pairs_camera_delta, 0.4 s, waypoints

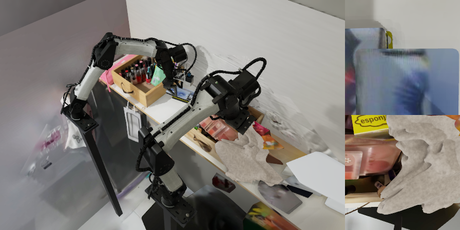R 211 17 909, 33 31 89, 71 54 -45, 94. L 27 -122 1319, 34 75 57, -47 66 -58, 58. Camera 1014, 0 -64 -77

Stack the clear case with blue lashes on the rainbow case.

R: position x=+0 y=+0 z=+0 grip=+1 | L: position x=+4 y=-22 z=+8 rotation rx=+0.5 ry=-1.1 rz=-1.7 grip=-13
